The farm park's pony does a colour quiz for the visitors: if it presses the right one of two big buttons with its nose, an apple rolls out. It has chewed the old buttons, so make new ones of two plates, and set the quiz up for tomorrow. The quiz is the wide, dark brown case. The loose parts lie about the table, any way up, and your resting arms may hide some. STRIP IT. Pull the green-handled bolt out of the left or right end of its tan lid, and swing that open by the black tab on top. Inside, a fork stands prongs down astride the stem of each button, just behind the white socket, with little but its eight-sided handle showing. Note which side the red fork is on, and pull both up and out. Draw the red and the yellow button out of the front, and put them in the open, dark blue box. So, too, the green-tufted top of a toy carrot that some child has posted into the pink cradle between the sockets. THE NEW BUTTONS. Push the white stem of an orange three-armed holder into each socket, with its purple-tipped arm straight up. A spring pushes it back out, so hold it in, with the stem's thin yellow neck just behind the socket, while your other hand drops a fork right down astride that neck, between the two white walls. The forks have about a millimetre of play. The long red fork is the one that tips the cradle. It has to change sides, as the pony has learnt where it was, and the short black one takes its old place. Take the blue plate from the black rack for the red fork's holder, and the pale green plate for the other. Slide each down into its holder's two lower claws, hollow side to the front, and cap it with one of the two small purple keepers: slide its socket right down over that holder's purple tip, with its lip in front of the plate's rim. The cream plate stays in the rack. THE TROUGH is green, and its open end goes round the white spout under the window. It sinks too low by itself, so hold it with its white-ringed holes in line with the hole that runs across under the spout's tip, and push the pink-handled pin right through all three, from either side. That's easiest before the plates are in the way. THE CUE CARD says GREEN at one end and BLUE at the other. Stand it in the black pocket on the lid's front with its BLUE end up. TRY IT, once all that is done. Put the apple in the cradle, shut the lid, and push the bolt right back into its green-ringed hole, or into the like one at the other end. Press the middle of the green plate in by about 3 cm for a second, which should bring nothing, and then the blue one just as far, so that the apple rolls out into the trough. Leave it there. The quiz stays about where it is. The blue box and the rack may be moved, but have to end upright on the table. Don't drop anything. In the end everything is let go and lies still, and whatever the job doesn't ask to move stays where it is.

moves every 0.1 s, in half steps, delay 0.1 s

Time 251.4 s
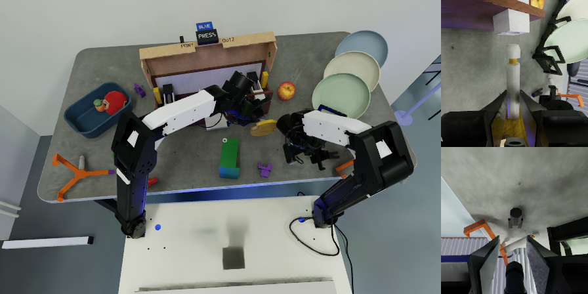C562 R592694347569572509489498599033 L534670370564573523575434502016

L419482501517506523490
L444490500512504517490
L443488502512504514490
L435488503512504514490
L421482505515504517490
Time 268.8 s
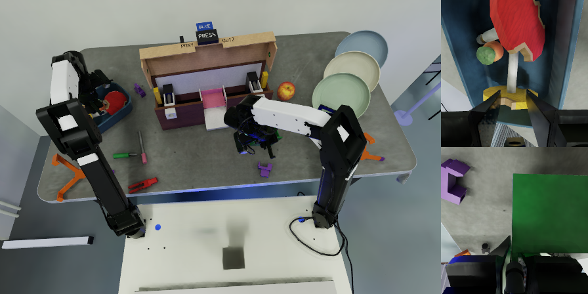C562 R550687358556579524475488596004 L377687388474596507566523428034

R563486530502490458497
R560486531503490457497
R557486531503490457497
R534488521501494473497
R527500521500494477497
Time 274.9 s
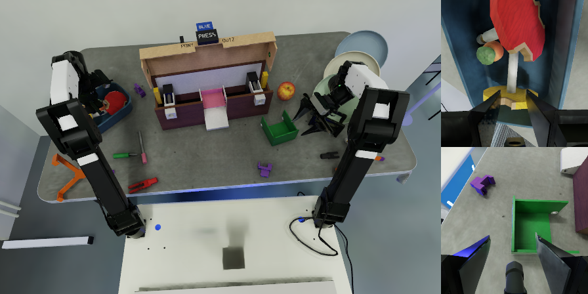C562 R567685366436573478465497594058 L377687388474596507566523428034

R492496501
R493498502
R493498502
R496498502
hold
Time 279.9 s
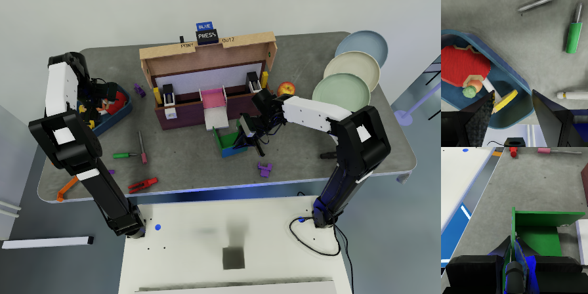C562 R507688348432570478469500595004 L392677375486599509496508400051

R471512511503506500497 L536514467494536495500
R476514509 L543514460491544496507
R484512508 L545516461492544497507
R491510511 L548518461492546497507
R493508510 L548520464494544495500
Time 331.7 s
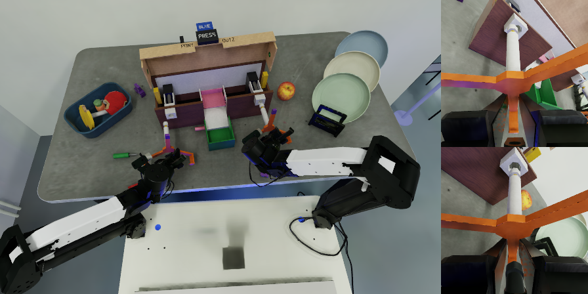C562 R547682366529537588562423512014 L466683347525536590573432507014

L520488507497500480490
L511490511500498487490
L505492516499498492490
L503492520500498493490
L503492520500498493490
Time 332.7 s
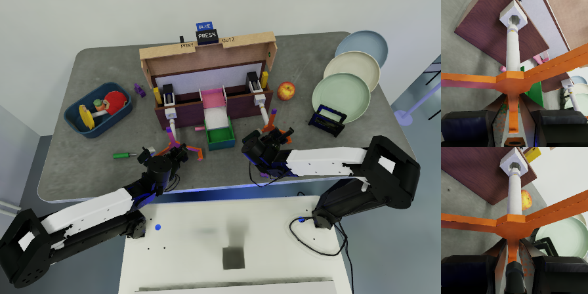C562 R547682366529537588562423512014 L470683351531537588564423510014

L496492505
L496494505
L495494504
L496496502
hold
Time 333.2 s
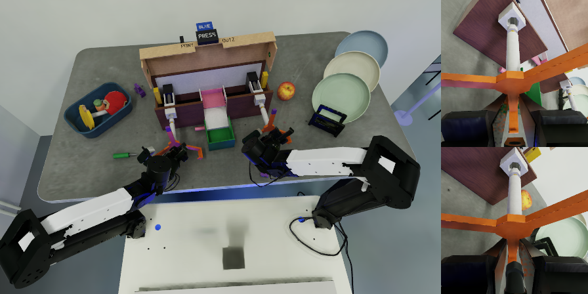C562 R547682366529537588562423512014 L470681352531535588563423509014

hold
hold
hold
L499502504
L501502508
L501500511500502500490
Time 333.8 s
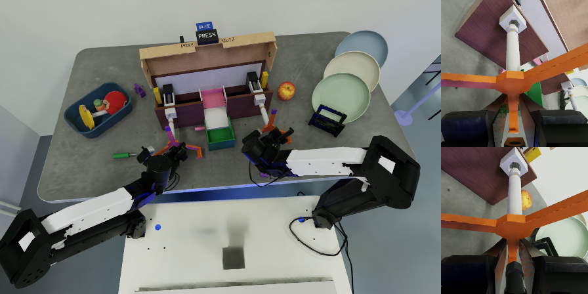C562 R547682366529537588562423512014 L469682353529536589564424510014

L504498511
L505498506
L506498502
L504496501
L504498501
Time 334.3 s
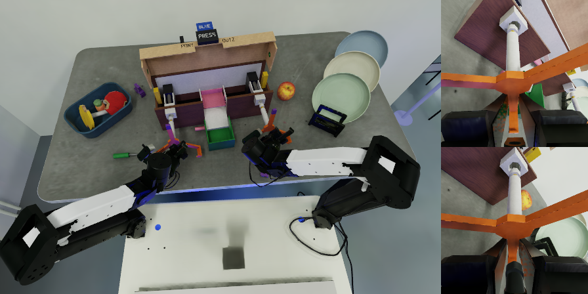C562 R547682366529537588562423512014 L469682354529536589564424510014

hold
hold
hold
hold
L499500504
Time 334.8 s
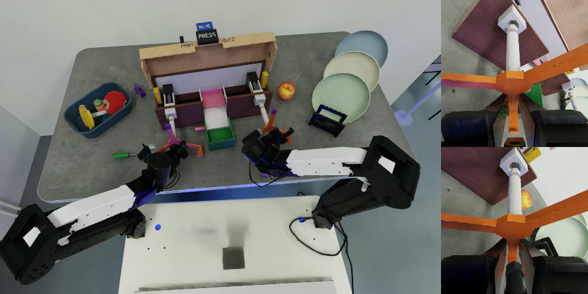C562 R547682366529537588562423512014 L469682354530536588564424509014

L497500510
L497498513
L499496514
L499498512
L497500513
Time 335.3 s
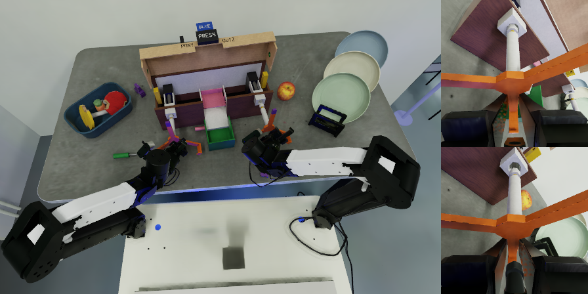C562 R547682366529537588562423512014 L469682357530536588564423509014

L499500514
L499500512
L499500512
L497500513
L499500512
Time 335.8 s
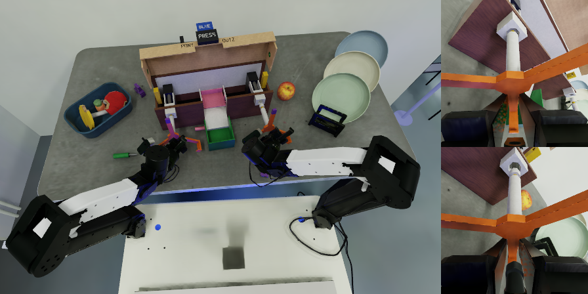C562 R547682366529537588562423512014 L468682360530536588564424509014

L499500512
L497502513
L499500512
L500502510
L499502512
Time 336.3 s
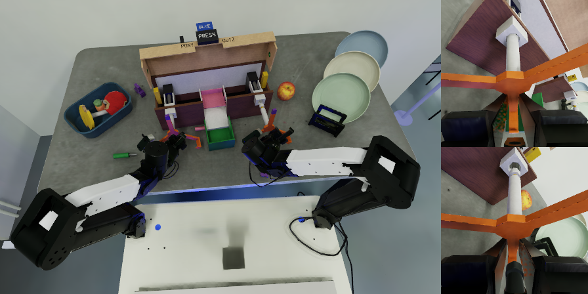C562 R547682366529537588562423512014 L468682363530536588564423509014

L499500512
L499502512
L499502512
L498500509
L499502504
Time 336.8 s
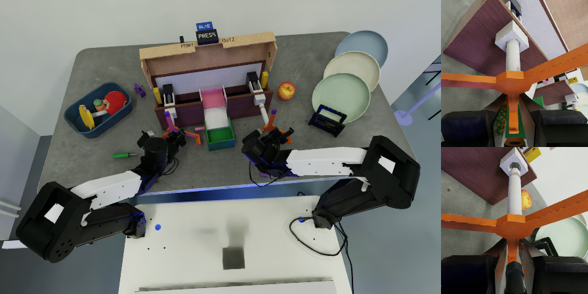C562 R547682366529537588562423512014 L467682366530536588564423509014

hold
hold
hold
hold
R500502507 L501500498499500502518
R499504514 L501500498499500502518
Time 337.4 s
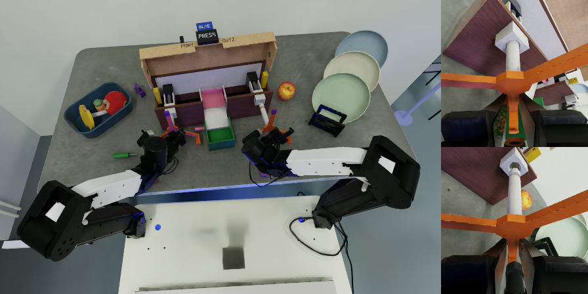C562 R547682366529536589562423511014 L467682366530536588564423509016

R497504513 L495494484499500502515
R495504506 L490494470
R496502502 L487496465
L487500470
R497502500 L488502476
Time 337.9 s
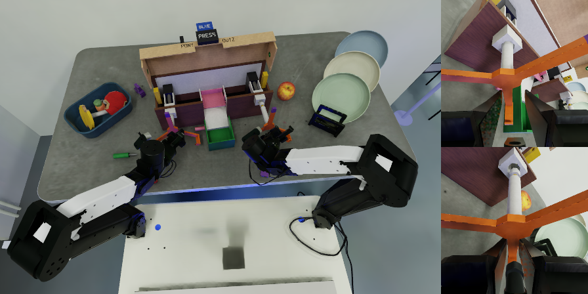C562 R548682367529536589562422511014 L466678361531534589564423507031

L490504480
L491506483
L492504484
L492504484
L492502484
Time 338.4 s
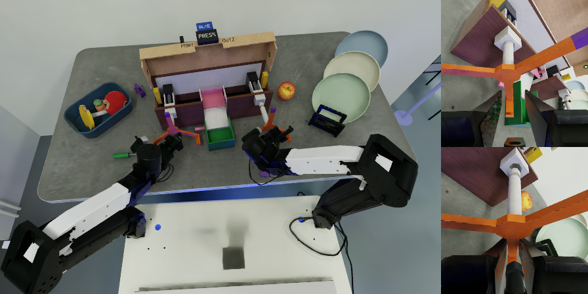C562 R547682367529537588562423512014 L465677357531535589564424508031

L494506488
L495508494
L495508496
L497504498
L497504498
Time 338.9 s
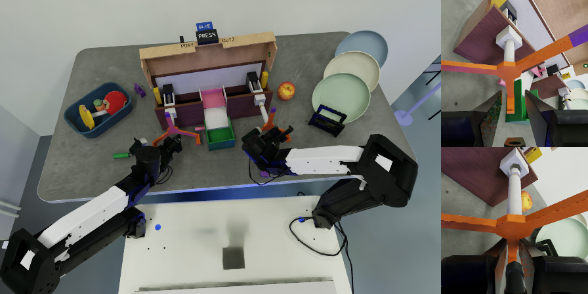C562 R547682367529537588562423512014 L465677356531535588564424508031

L496504499
L497504500
R498500506
R499500512
R496500515
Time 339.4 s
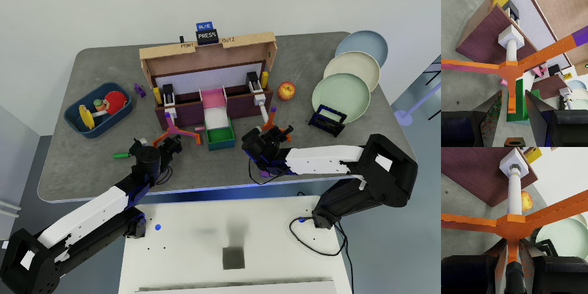C562 R547682368529537588562423511014 L464678356530536588564424509031

R495500516
R496500512
R496500512
R496500515
R497500513
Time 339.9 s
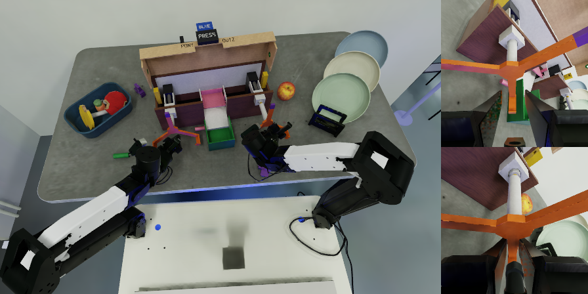C562 R547682371529537588562423511014 L464678356530536588564424509031

R497500513
R496500515
R496500512
R496502512
R497500513503500500490
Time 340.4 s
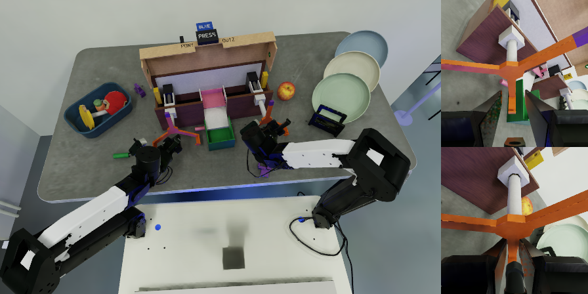C562 R546682374529537588562423512014 L464678356530536588564424509031

R496500512
R496500512
R496500515
R497500513
R497500513
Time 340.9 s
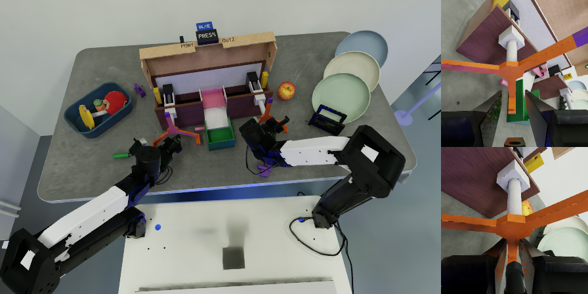C562 R546682377529536589562423511014 L464678356530536588564424509031

R496500515
R496500512
R498500506
hold
hold
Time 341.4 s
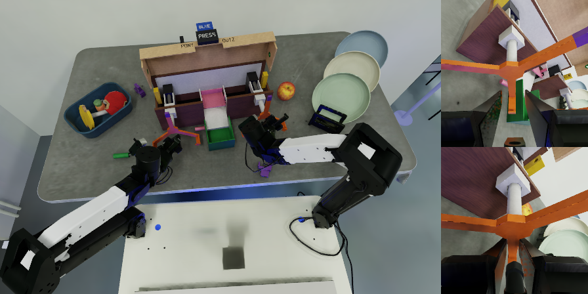C562 R545682379529536589562422511014 L464678356530536588564424509031

hold
R499500502500498500518 L478480493503496502500
R499500502500498500518 L455460486508490503500
R499502502500500500515 L451456482508488506500
R489492471 L451460485506488509500
R481482445 L450460490507488510500
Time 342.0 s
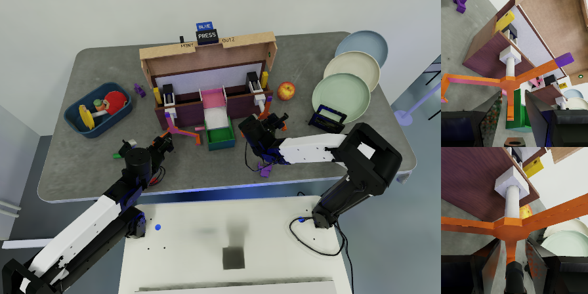C562 R544682378529536589562423511030 L455669354522531592564424510031

R478474430500500500500 L448454493507488510500
R492484454 L468472493504494508500
R478490463504496501505 L472470494504496505500
R457486464509488502500 L465462493505494506500
R439482458513484503500 L455446493510490507500
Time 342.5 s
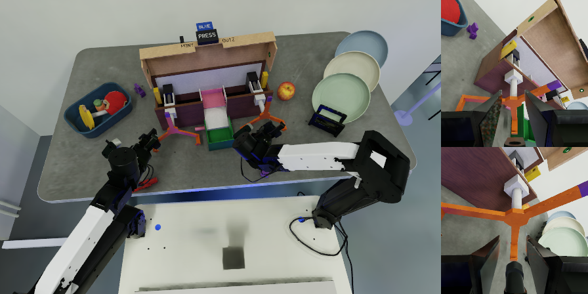C562 R536677366523534591562423513034 L444660353511527596567426513031

R462486474509492502500 L475466493505496506500
R460488480508492503500 L482474494504498505500
R447490477509490502500 L478470493504496505500
R430492469509486502500 L470458493505494506500
R455494480507492500500 L484472495504498505500
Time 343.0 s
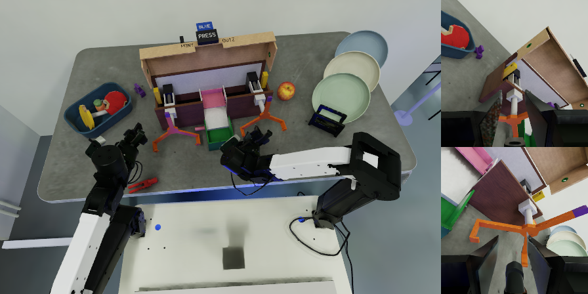C562 R523675360512528595562423515034 L436652352502522597568428515031

R456496482506492502507 L488478496504498505500
R446500479506488502507 L485476496504498505500
R429502471503484502505 L479466494505496504500
R453500482502490501500 L491476496
R456506482499488502505 L494482495503500502500
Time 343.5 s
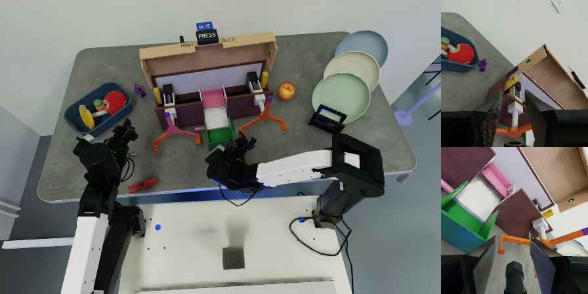C562 R510675354502526597562424519041 L431646352497519598569430516031

R445514476496482502505 L491482496502498504500
R427520470493476502500 L487476497504498505500
R426522468489470504505 L490476497505498504500
R427524470486466505500 L491480498
R450516480490476503500 L497486498
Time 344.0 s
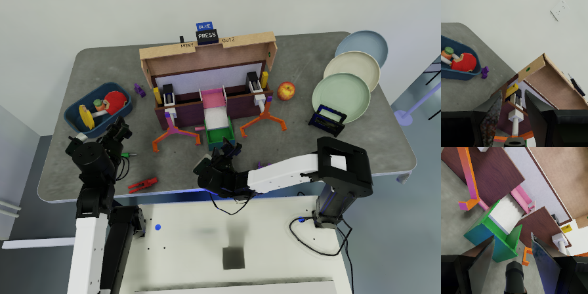C562 R495679349483531594560428535049 L427642351493517598570430517031

R453516482487474500500 L500488497500502503500
R449516481484468501500 L501492498
R439516478479462501507 L501492498
R439512478479462501507 L504496498
R440508479477462500507 L506496499
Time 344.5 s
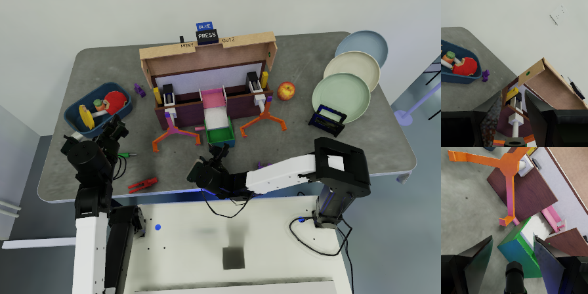C562 R483682344461543582550435557055 L426641351492517598570431518031

R443508479476462499500 L506496499
R447508480474462498500 L506496499
R450508480474464498500 L506498499
R453510479474464498500 L506498499
R456514479473464499500
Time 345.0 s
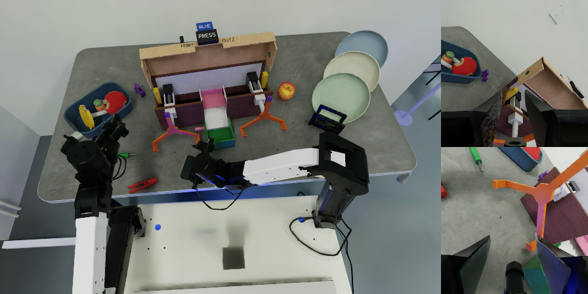C562 R470683340441556559532449580058 L427640351493517598570431517031

R461520475471464498500
R462522474472464501500
R462524474472464504500
R464526475472464507500
R465526473474462511500
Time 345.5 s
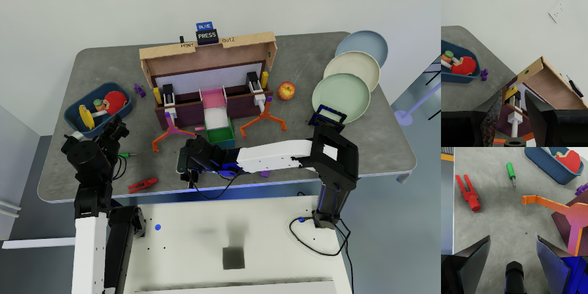C562 R462687336428564528511470595058 L427640351493517598571431517031

R465524470476462515500
R465524470478462516500
R466522472478462516500
R479514481487474510500
R483512482488478509500
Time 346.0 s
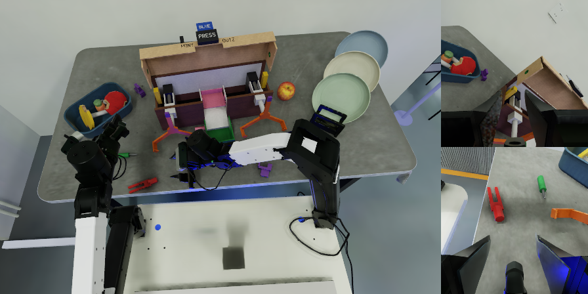C562 R455693332419558499489487599058 L427640351493517598571431517031

R481512483489476511500
R482514481487476510500
R490510487491484506500
R491506488494484505500
R490508487491482506500
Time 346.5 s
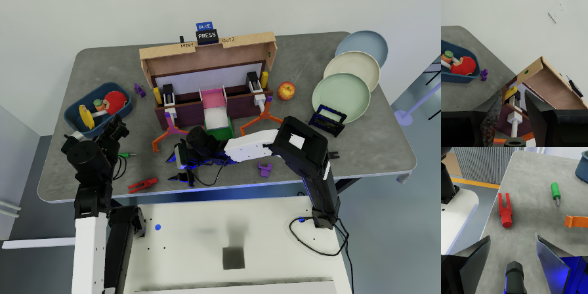C562 R452694329416552484477493597058 L427640351493517598571431517031

R490514487491482506500
R490514487489482504500
R490510487491484506500
R496508489493488502500
R500506493497492500500
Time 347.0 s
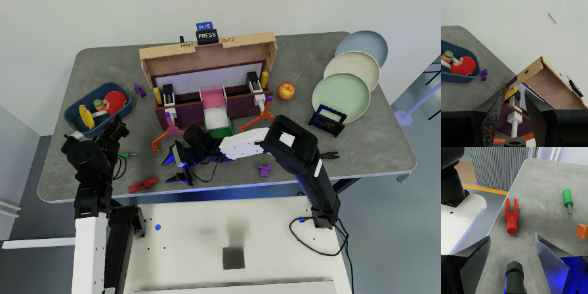C562 R449696328417548472468498595058 L427640351493517598571431517031

R502504494
R502506494
R502508494
R505508494
R504506495
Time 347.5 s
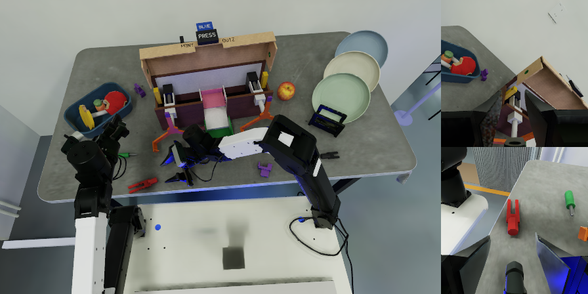C562 R449696327417548471466498594058 L427640351493517598571431517031

R502504497
hold
hold
R484510495500500500480
R469518491500500500480
